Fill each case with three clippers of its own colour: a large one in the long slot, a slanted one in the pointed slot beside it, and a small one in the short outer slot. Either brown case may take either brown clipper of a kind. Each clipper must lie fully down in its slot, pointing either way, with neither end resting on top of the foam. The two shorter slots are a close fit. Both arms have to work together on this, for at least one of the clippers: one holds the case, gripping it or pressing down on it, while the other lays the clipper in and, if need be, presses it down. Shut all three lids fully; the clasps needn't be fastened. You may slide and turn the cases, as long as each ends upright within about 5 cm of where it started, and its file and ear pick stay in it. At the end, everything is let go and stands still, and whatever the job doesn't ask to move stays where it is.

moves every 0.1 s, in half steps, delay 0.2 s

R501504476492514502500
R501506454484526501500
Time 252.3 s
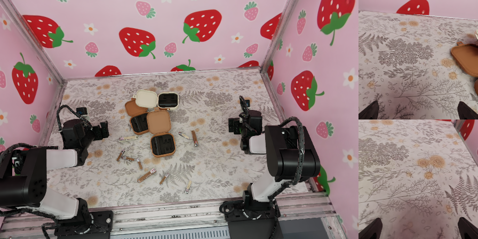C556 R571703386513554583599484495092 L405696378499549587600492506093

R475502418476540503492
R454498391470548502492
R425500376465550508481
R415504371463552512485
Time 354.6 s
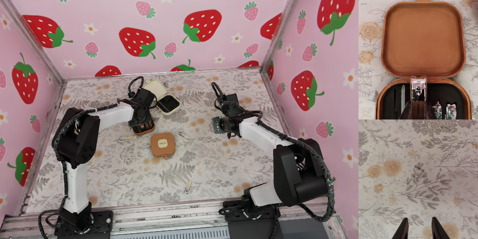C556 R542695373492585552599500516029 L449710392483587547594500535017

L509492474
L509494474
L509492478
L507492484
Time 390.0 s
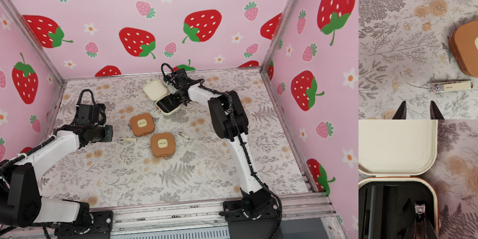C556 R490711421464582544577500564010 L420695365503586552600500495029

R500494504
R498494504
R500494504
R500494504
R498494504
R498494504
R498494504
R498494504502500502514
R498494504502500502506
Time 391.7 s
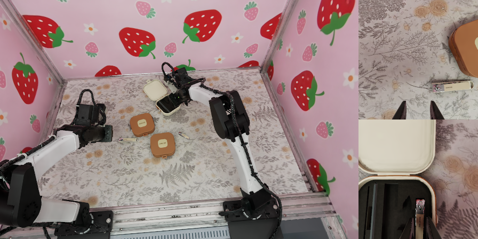C556 R490709420464582544577500564017 L420695365503586552600500495029

R501414404525472521507
R514460365515464513507
R527516337494462496508
R532546329481460481500
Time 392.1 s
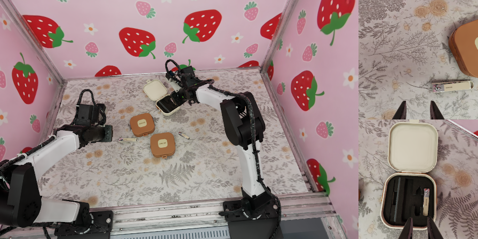C556 R493694410455574550573498569021 L420695365503586552600500495029

R516546351475462473500
R502544362474464468500
R492552387472470468500
R501568408472480464500
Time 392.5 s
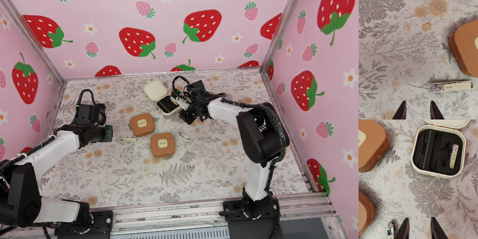C556 R501697388455580539563498578027 L420695365503586552600500495029

R511568441477490473500
R512560465483494481500
R507552478487496487500
R503546484488498491500
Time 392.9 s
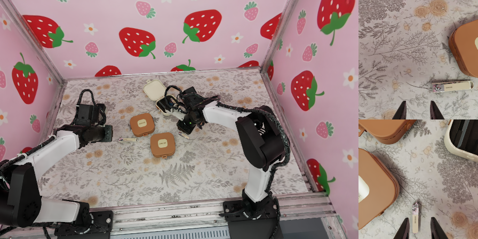C556 R499701374462589526552498585027 L420695365503586552600500495029

R501544486490498491500
R499542486490498493500
R499540486490498493500
R497540486490498495500
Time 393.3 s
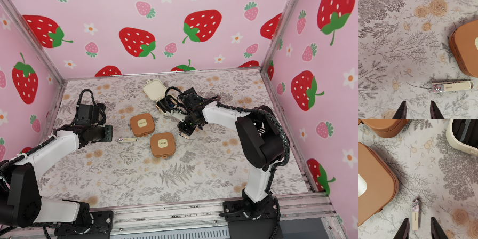C556 R500702373464590525552497585027 L420695365503586552600500495029

R497534488490498495500
R496520492494498498500
R496504498
R496496500
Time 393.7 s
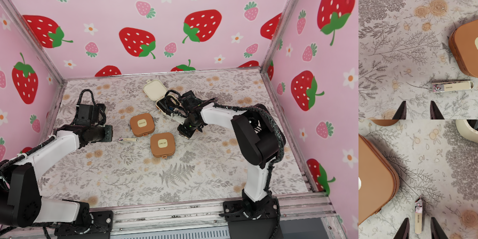C556 R501707372467592521551499586027 L420695365503586552600500495029

R496496500
R496496502
R498496502
R498496502
R498496502
R498496502
R498496502
R498496502
R498496502
R496504506502502502500
R495512510504506502500
R498522506502506502500
R502532500500506500500
R506538494498506498500
